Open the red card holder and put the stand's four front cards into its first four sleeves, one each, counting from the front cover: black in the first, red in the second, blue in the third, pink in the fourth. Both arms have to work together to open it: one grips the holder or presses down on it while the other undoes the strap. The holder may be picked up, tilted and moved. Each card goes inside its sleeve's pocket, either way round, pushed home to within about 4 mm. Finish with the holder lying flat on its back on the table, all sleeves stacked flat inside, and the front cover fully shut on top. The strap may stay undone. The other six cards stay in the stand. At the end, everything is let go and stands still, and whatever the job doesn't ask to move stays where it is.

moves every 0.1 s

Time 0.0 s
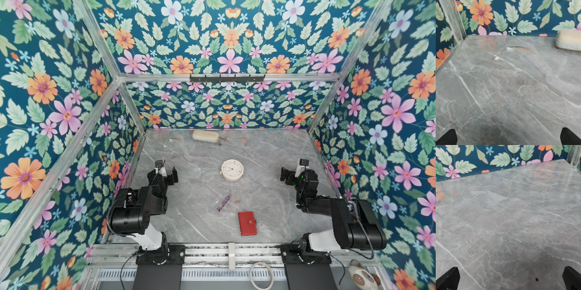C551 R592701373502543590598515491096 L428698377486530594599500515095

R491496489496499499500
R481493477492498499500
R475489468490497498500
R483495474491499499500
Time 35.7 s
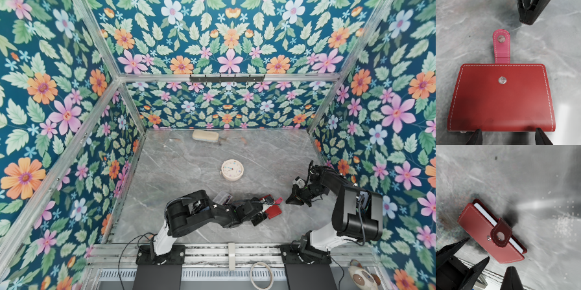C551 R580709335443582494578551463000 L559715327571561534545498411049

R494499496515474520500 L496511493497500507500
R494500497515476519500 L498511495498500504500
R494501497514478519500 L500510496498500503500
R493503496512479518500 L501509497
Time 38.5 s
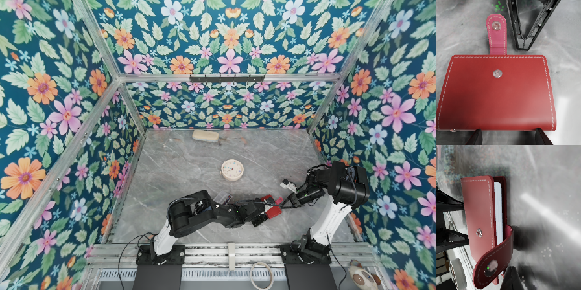C551 R578719331423560479556580523000 L559718326568565533545498411049

R499499498
R500499498
R500499498
hold
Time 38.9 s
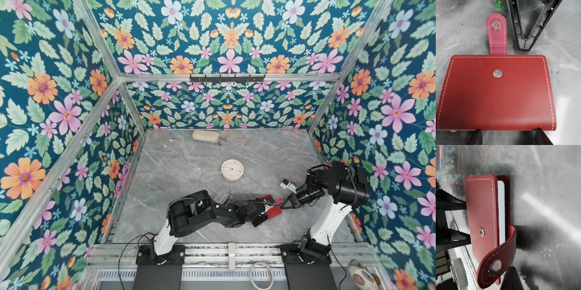C551 R578719330422559478555580523000 L559718326568565533545498411049

hold
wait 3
R499502499
R498503499
R497503498
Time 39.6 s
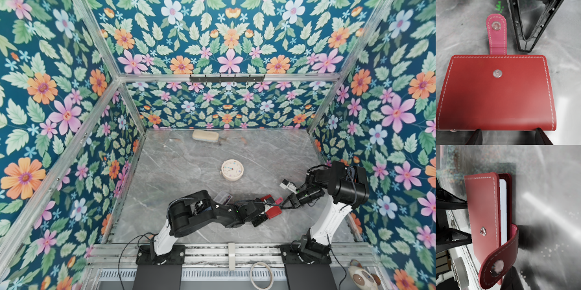C551 R577718330422559477554581523000 L559718326568565533545498411049

R496503498
R496503499
R496502501
R496502502502502499500
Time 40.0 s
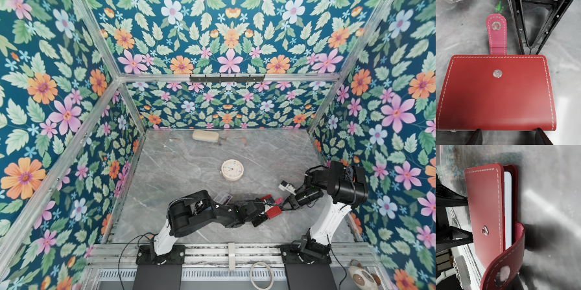C551 R576719328422558475554581522000 L559718326568565533545498411049

R496501503502502499500
R497500504503502499500
R498499506503502499500
R499496506504502499500
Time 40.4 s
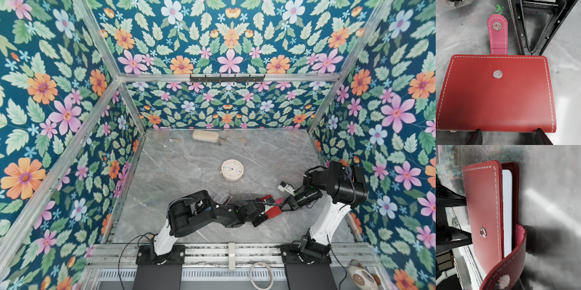C551 R575719327422558475554582521000 L559718326568565533545498411049

R499494506504502499500
R499492506504502499500
R499491506503502499500
R499490505502502499500
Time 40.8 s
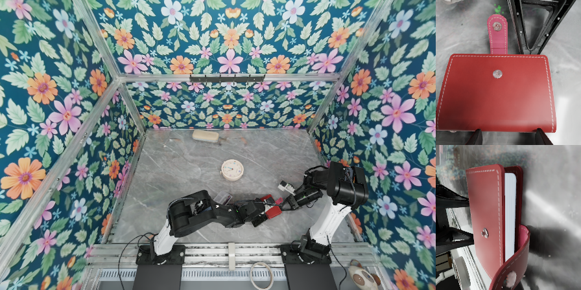C551 R575718328423559476555581523000 L559718326568565533545498411049

R499489504
R499490504
R499492504
R499494504
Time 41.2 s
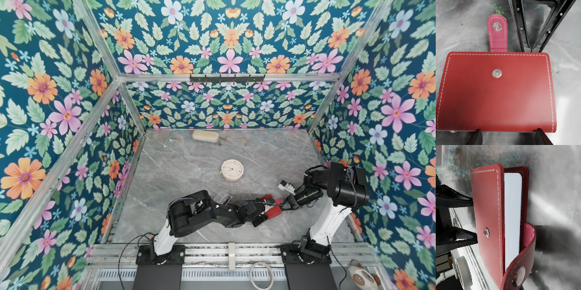C551 R575717328423559476555581522000 L559718326568565533545498411049

R499494504
R500495504
R500495504
R500495504
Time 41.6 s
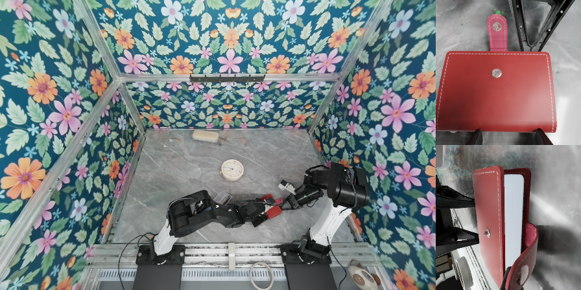C551 R575716328423559477555580523000 L559718326568565533545498411049

R500497503
R500499502
hold
hold
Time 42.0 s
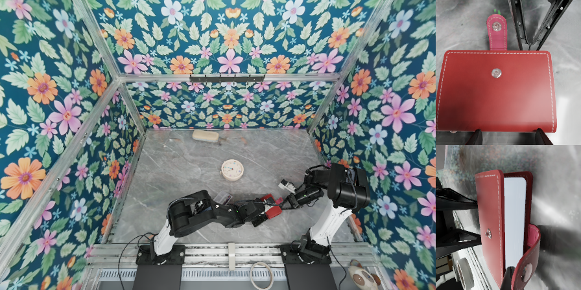C551 R575716328423559478555580522000 L559718326568565533545498411049

R496499500
R492498498
R489497497
R487497495
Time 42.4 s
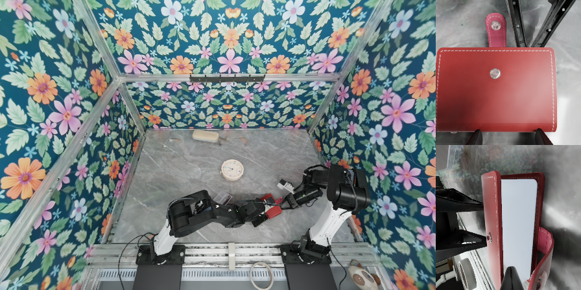C551 R572714328423559477555580523000 L559718326568565533545498411049

R489496497501501499500
R490495499502501497500
R491494501503501496500 L488493494
R492494502503501496500 L475486489
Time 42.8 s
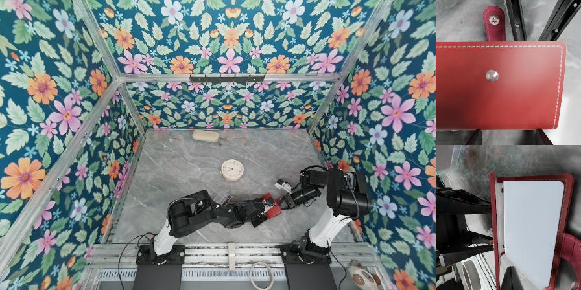C551 R569711327425562477557579524000 L557719325568566532545498411049

R494498501502502497500 L475483489
R490498501504502494500 L476468491500501499487
R485497500506503490500 L479458494500503498487
R481494501509503487500 L473455494499504499492
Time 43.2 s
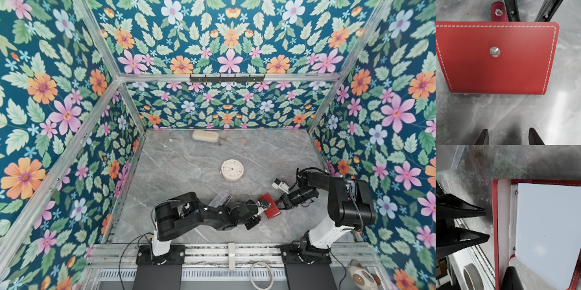C551 R564708325428566480561574527000 L550713322568566532543498410038

R489497505508504489500 L479466495499504500500
R494504507507505488500 L475471496498505502487
R495509506506506487500 L469476496498506504487
R494509504507505486500 L462473495497506505492
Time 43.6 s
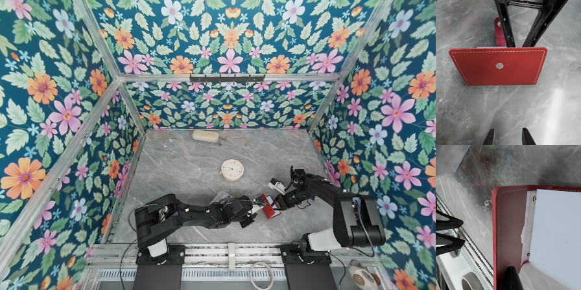C551 R558706323434573485568567530000 L543703321570566529540498408025

R492507506510505485500 L460470498498509502491
R492507509511506485500 L457474500498511500491
R493508510511506485500 L456484500498513501495
R493509511512507484500 L456492501498515501494
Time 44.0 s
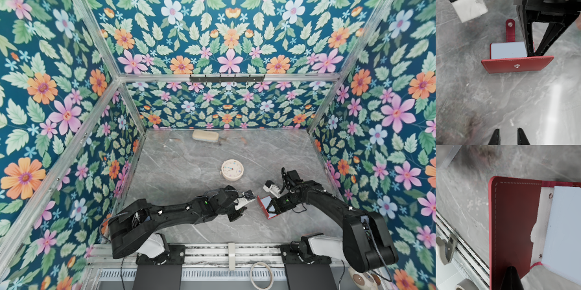C551 R553706320443581490575557534000 L531695324572565525534498406016

R494510512514507484500 L458493501498517499494
R493511512515507484500 L456494502498518498500
R497509517513508488500 L470495496498516498500
R496508519514508488500 L471493494499517496500
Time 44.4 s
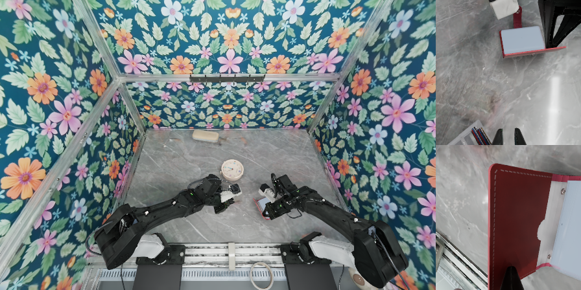C551 R550708317454589495581544537000 L519694329575564517525497403012

R494508519516508487500 L469494495499518496500
R490507516518506486500 L459493499498519495500
R493504519516507490500 L470492496498516496500
R492508521516508492500 L473492493498518494488
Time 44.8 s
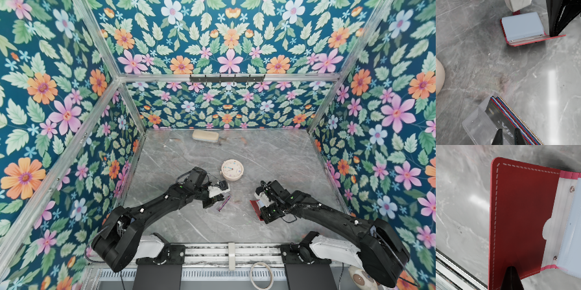C551 R547711315465594502586531541000 L507694332577563509515497401007

R489512519517508492500 L473490496499520493488
R484514516517506492500 L468489503499519492500
R486513518515506495500 L467495506498520491500
R489510523513508499500 L470500502497522490500
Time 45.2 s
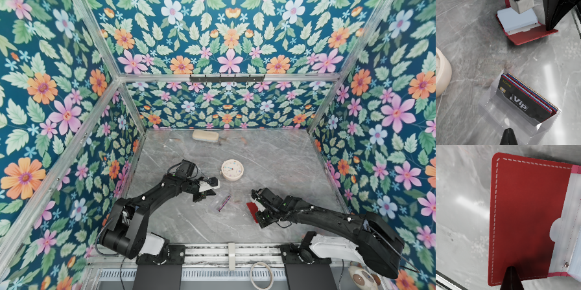C551 R544716313474596507588521542000 L496695338579561500502497400000

R491507524512508501500 L477501498496519490500
R490507522511506502500 L479503499496518488500
R489507519510504503500 L481504501496518487500
R490506519510503503500 L484502502495515487500
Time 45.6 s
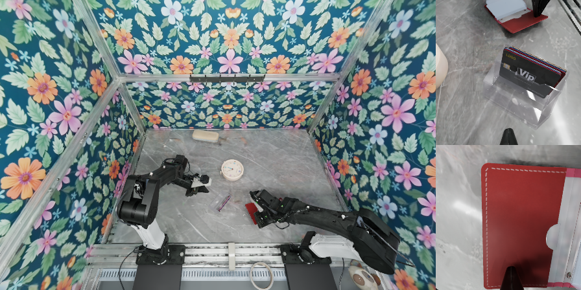C551 R543719314475596509590520540000 L488702343581557486486497401000

R493493519510503503500 L491495495495510489500
R495481520510503503500 L499485486495506491500
R497473521509503503500 L503480486495503492500
R497469522509503502500 L503481490494501493500
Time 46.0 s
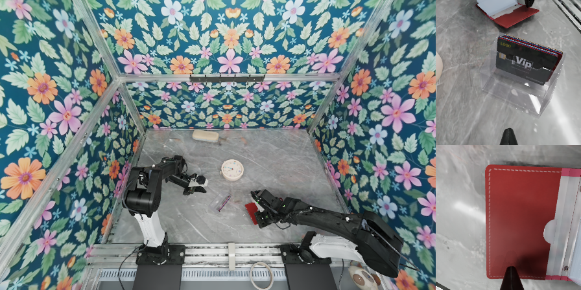C551 R543715314474596510590520539000 L485704343581555481478499403000

R496472521509502502500 L503482492494499493500
R497481518508501501500 L503482493493499494500
R498484517508501501500 L503485492493499495500
R497484518508501501500 L502488493494499496500
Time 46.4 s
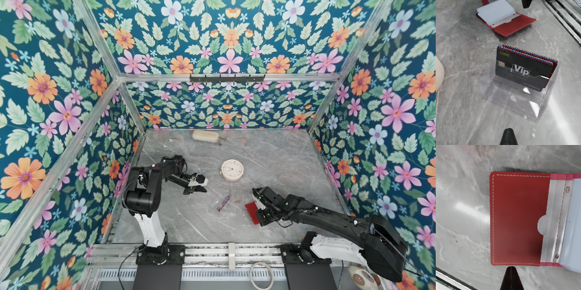C551 R544711314475596510590519539000 L486701342583551479477498403000

R495482520509501502500 L501492493495499498500
R494481521509501503500 L500495495496499499500
R494482521509501503500 L499498498
R494482520509501503500
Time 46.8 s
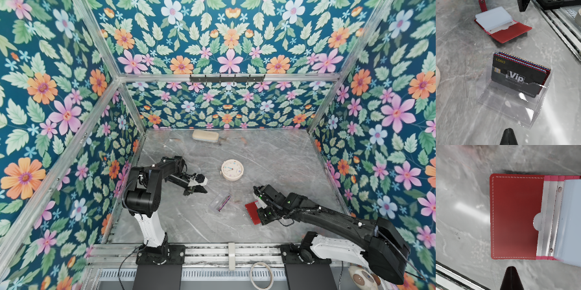C551 R545708314475596510590519538000 L487699341585549478478494403000

R494484520509500503500
R493487520509500503500
R493489519509501502500
R492490519509501503500
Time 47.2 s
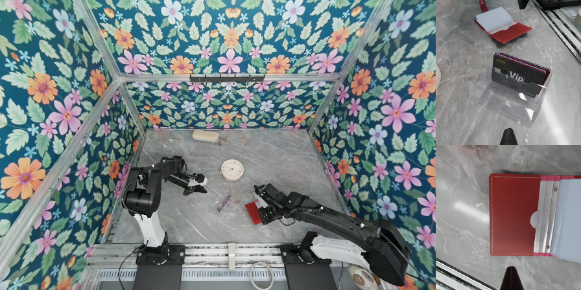C551 R546707314476596510590519538000 L486699341585549478478494403000

R491490520509501503500
R490490520509501503500
R490491519509501503500
R493494516507501503500
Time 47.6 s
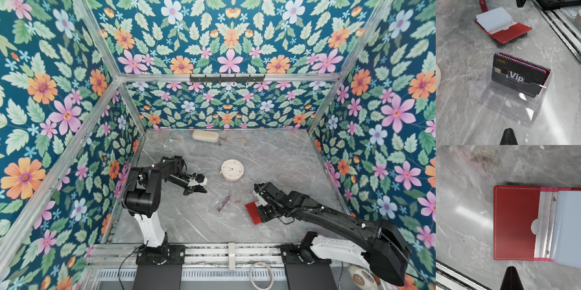C551 R544705317474595514590519539000 L486699341585549478478494403000

R496497511505500502500
R498499506
R498500502
hold
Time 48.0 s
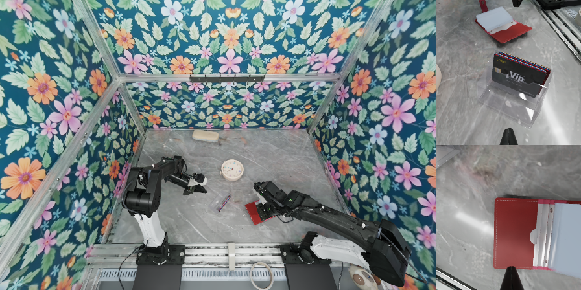C551 R543704319472594518590519540000 L486699341585549478478495403000

hold
R501501499
R501501499
R501501498
R500501498
R500501498
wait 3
R497497502501493500500
R492493505503484501500
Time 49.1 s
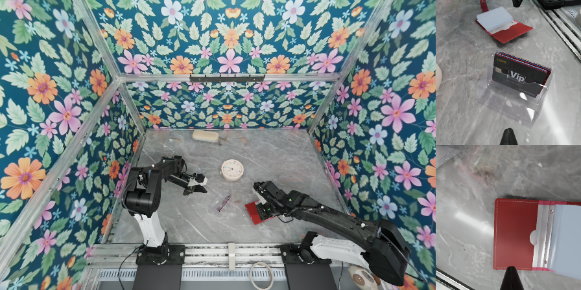C551 R543704320473594518589518542000 L486699341585549478478495403000

R487489507505477502500
R484485509507473503500
R482484509507471504500
R481485509507470504500
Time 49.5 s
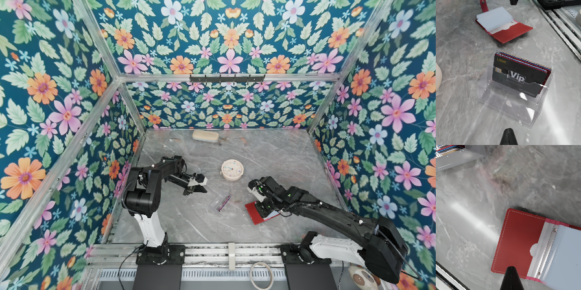C551 R540701322468593516577515562000 L486699341585549478478495403000

R481485509507469504500
R480485508507468504500
R480485507507468505500 L509502497
R480485505507468505500 L518505495
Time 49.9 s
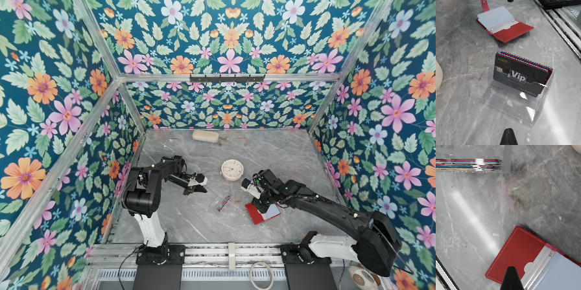C551 R537698325462592513556512582000 L487699342585549479479495402000

R481487503507468505500 L526507493
R480488502506468504500 L531508490
R480490501506469504500 L530508493500498499500
R480492500505469504500 L528508496501497499500
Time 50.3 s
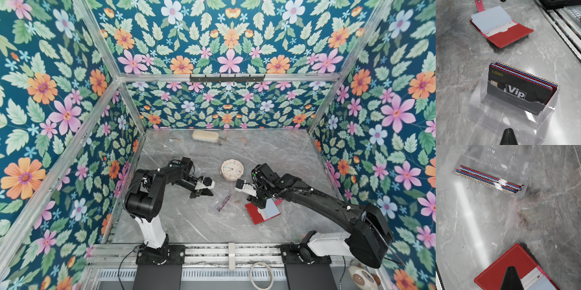C551 R532696327457590508530506595000 L495702338584550478478494403000

R482493498505470504514 L521509500501497498500
R482494497505470504507 L514510502502498498500
R482495496504471504507 L508512503
R482496495504471504500 L505516501
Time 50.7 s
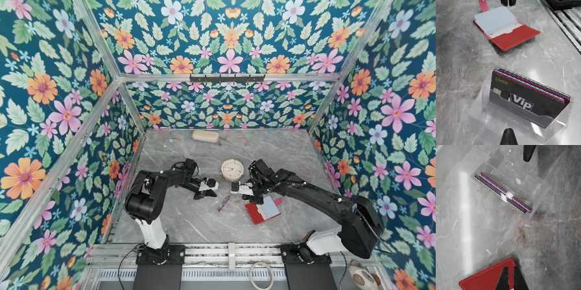C551 R528695329454589502503500600007 L499704339585550481481495402000

R481497494504472504508 L504516499
R481498493503472504506 L504517497
R481499492503472504508 L503516495
R479500490503471504506 L503515495
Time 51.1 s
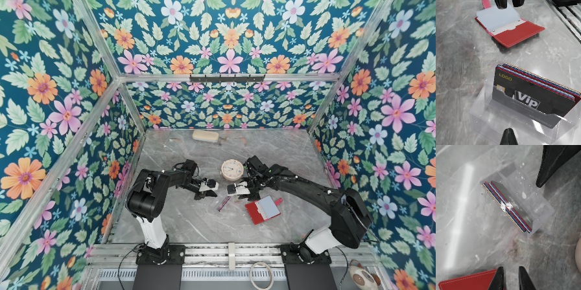C551 R524696331453588496479493597017 L499707339585550482481496402000

R479501488503471503509 L503513494
R479502488503472503506 L503511494
R480502488503472503508 L503509494
R481503488502472503505 L503509494
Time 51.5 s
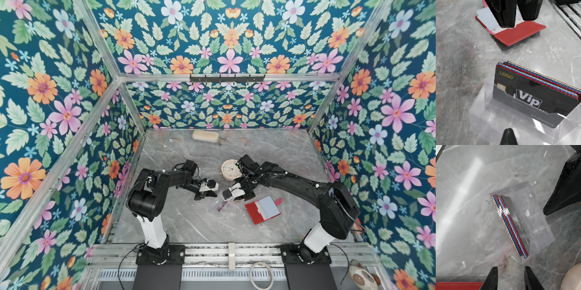C551 R518697331454588490454487588027 L499708340585550482481497402000

R487501488500479503500 L503509493497502500500
R489501488500481503506 L502509493497502500500
R490501487499482502506 L502507494
R489501488499482502500 L501503496
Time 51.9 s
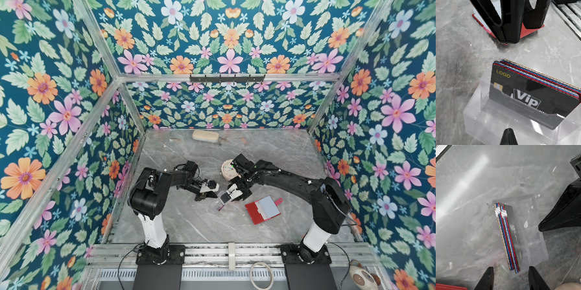C551 R515698332455588486440482578033 L499709339585549480480495402000

R491501488498487501500 L501503497
R494501487497488501506 L500503497
R494500487497488501506 L500502497
R492501488497487501500 L499502497
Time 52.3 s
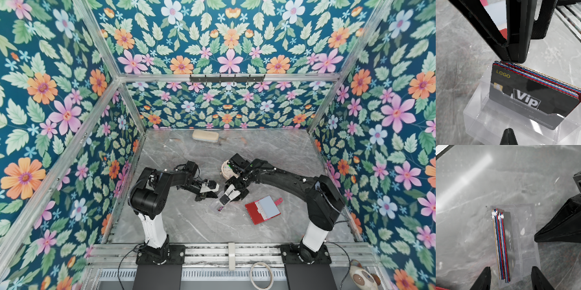C551 R512699332456588483432479570039 L500709339585548480480495402000

R491502488497486501500 L499502498
R494502487496489500500 L499502498
R497501487496492500500 L499502498
R500500487495495500500 L499502498
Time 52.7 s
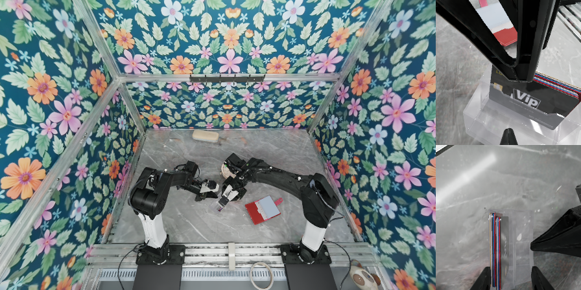C551 R511700332457588481426477563039 L500709339585548480480495402000

R501499488495497500500 L499502499
R501499488494498500500 L499502499
R500499488494498500500 L500502499
R500499490495498500500 L500502499
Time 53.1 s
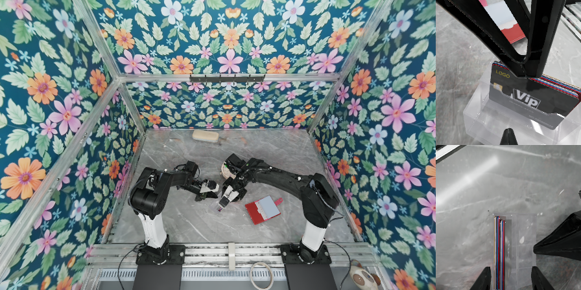C551 R511699330457588478425479562039 L500709339585548480480495402000

R500500493496499500500 L499502499
R500500496 L499502500
L499502500
L499502500
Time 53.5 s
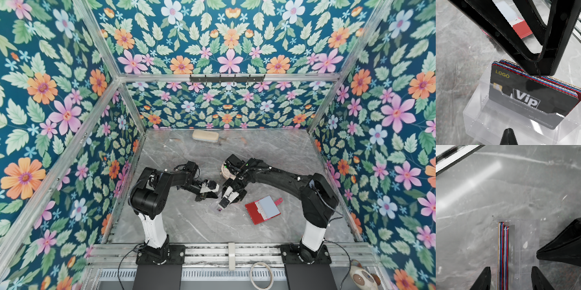C551 R511699329457587475424480562039 L500709338585548480479495402000

L499502500
L499502500
hold
L499502500
L499503500
L498504500
L498504500
L498504500
L498504501
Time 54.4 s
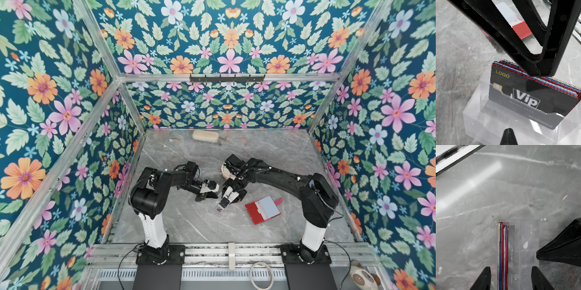C551 R511699329457587475424481562039 L500709338586547479479495402000

L498504501
L498504501
L498504501
L498504501
L497504501
L498504501
L498504501
L498504501
L497504501
L497504501
L498504501
R501504500501500502500 L498504501
R502509498501500504500 L498504501
R504513496500499506500 L498504501
R506514494500499507500 L498504501
